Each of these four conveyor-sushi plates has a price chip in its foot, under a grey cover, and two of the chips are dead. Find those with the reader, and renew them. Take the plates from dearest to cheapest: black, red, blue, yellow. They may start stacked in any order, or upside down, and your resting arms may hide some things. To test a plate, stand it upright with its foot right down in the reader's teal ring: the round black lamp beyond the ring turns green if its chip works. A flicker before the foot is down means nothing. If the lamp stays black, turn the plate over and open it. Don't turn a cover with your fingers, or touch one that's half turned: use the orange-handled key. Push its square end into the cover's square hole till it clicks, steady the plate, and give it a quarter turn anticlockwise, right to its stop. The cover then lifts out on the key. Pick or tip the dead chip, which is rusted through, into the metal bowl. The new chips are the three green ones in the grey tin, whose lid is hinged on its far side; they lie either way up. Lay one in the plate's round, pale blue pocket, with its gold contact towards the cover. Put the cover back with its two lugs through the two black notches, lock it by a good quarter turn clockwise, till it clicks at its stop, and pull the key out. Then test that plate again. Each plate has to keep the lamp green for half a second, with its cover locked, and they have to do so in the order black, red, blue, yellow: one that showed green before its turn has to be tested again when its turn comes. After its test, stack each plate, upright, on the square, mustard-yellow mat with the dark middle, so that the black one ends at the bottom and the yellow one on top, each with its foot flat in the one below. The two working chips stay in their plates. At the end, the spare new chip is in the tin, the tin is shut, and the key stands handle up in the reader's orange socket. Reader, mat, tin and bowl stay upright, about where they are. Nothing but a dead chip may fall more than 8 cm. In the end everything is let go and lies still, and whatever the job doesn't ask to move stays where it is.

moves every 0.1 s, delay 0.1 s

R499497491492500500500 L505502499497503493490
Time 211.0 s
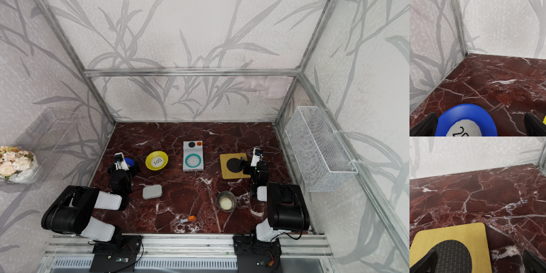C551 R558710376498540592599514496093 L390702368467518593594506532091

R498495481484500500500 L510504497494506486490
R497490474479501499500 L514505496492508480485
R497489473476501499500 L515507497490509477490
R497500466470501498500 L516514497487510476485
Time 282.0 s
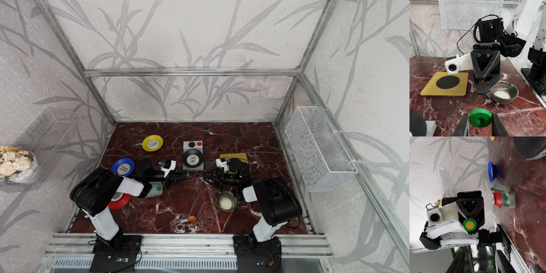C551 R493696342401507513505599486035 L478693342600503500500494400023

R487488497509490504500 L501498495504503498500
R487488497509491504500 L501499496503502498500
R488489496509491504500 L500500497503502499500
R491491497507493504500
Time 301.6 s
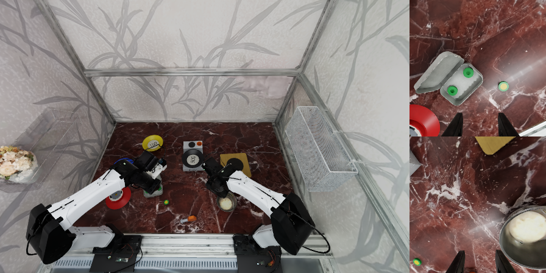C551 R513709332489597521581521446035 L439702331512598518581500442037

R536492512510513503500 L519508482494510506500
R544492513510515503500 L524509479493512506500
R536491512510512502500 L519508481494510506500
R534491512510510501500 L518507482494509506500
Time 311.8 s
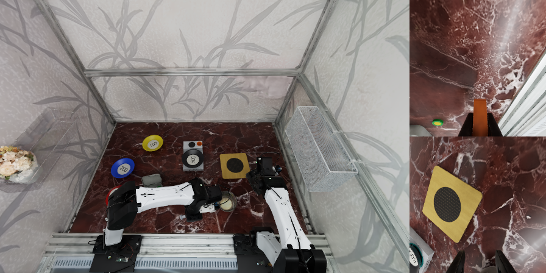C551 R556703341501588548547542423035 L479718309485598491521494402012

L498469536492500480490
L501467533492501478490
L504467533492502478490
L504466533492502477490
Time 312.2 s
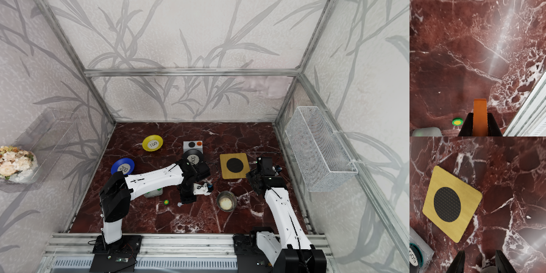C551 R556703341501588548547542423035 L476712324503598482523481405012

L504466534492502477490
L501469533492502478490
L501473531492503479490
L501480531494503479490
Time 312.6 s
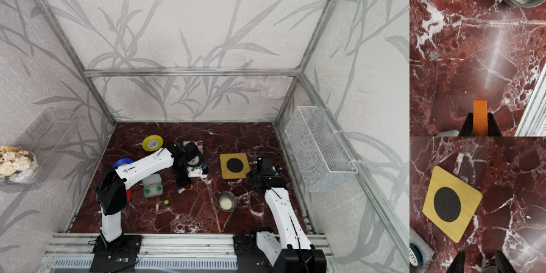C551 R556703341501588548547542423035 L475704336521595478521474406012

L501486532496504478490
L501487530498504479490
L503486535501503477490
L505486539503503475490
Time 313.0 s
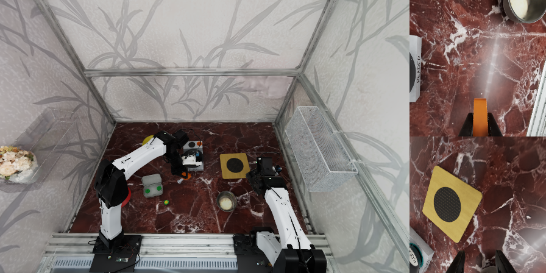C551 R556703341501588548547542423035 L473702347536590475516468407012

L506487539503503476490
L506487542504503475490
L507487544505503474490
L507486541505503475490
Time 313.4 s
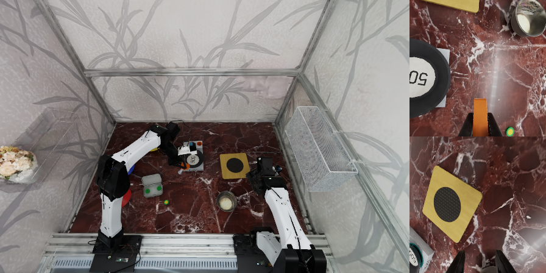C551 R556703341501588548547542423035 L471701360552582477510467406012

L506486543507503475490
L505486543510503475490
L505486539510502477490
L504487541512502477490
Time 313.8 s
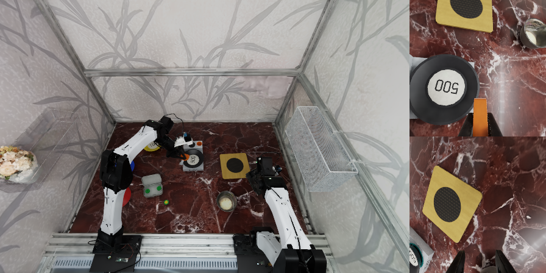C551 R556703341501588548547542423035 L470701375567572482504472404012

L504487544514502477490
L504487541514502478490
L503488543515501478490
L503487544516501478490
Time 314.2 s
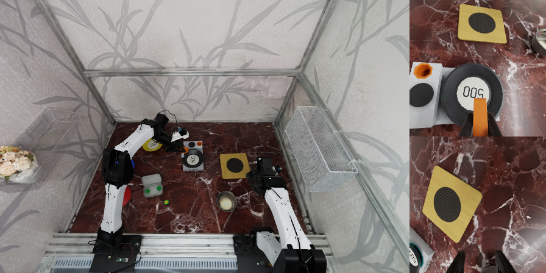C551 R556703341501588548547542423035 L469702387578562490502481402012

L503485543516502478490
L502485539516502480490
L501484532514502481490
L502484526512502483490
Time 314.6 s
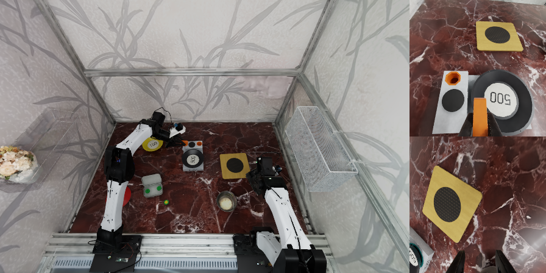C551 R556703341501588548547542423035 L468703397585553496501491400012

L502483523511502485490
L502484520510502487490
L502485514508502489490
L500486512506502491490
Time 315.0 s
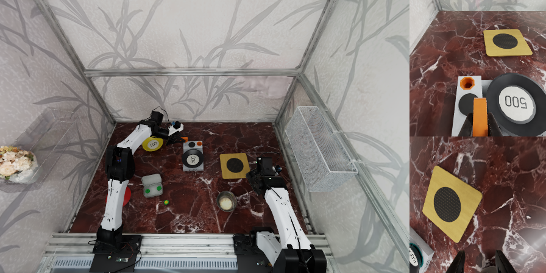C551 R556703341501588548547542423035 L468703402588547500500498400012

L498486511505502492490
L496488511504502493490
L494490509502502494490
L494491507501502494490
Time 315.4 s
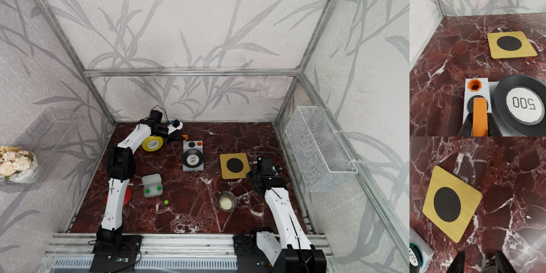C551 R556703341501588548547542423035 L468702406589545501500501400012

L497492503501502494490
L499492500500502494490
L500491499501502495490
L501491499501502495490
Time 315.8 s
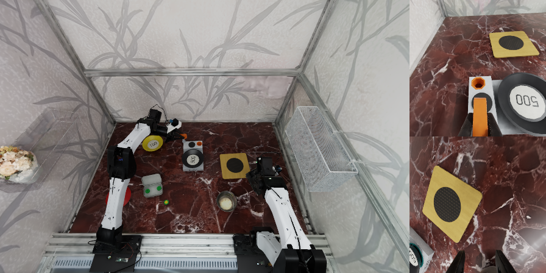C551 R556703341501588548547542423035 L467702406590544501501501400012

L501491499501502495490
L501491500501502495490
L500492500501502495490
L500494501501501497490
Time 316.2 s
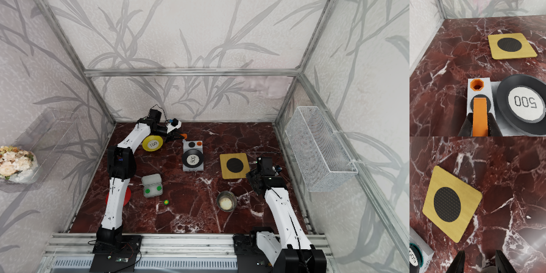C551 R556703341501588548547542423035 L467700406591541500499501400012

L499497501
hold
hold
hold
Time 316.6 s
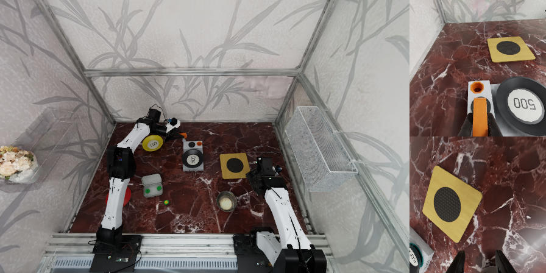C551 R556703341501588548547542423035 L467699406592540499499502400012

hold
L509503501
L517504502
L525506502
L530508502
L534509501
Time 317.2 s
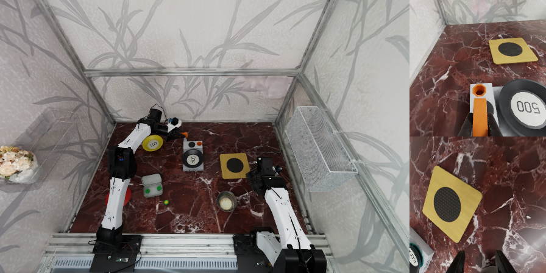C551 R556703341501588548547542423035 L472700407592539499498502400012

L532510502
L530511504500498502490
L528510506500497502490
L528509507501497502490
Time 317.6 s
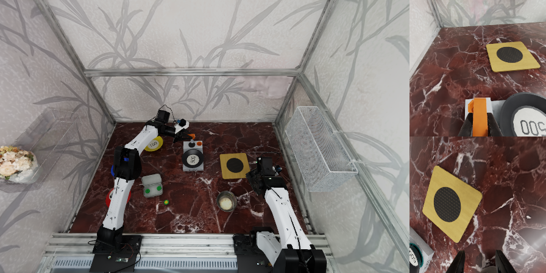C551 R556703341501588548547542423035 L481702406592538497497501400012

L529508508501497502490
L525506508502497502490
L520506508502497502490
L510508508501497502490
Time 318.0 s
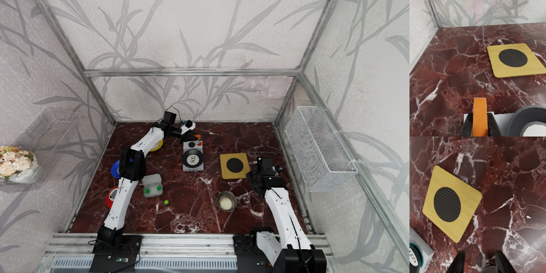C551 R556703341501588548547542423035 L488705406592539497496501400012

L503509509501497502490
L501507507501497502490
L501504505502497502490
L501503505502497502490
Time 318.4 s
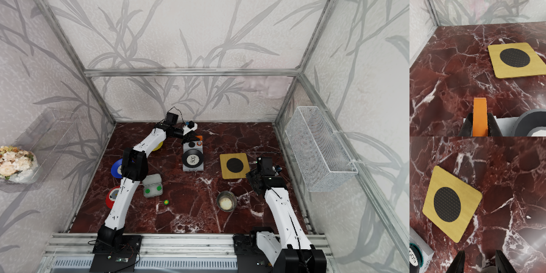C551 R556703341501588548547542423035 L489707407592539497496500400012

L501506505502497502490
L501508504501497502490
L501510503500497502490
L501511502500497503490
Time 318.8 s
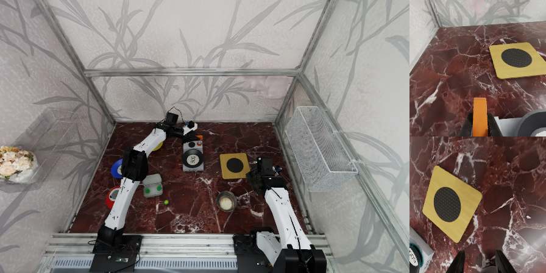C551 R556703341501588548547542423035 L489707408592538498497502400012

L500510502500497503490
L501509502500497503490
L501509503501498502490
L501509503501498502490
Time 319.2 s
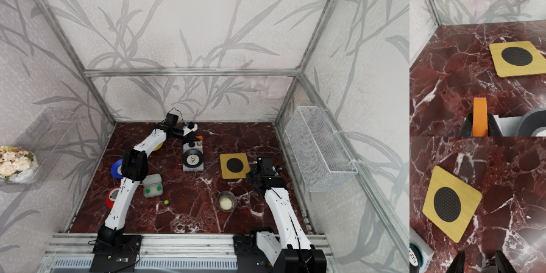C551 R556703341501588548547542423035 L489708408592538498497501400012

L501510502501498502490
L500512502501498502490
L500513501502498501490
L500513501502498501490
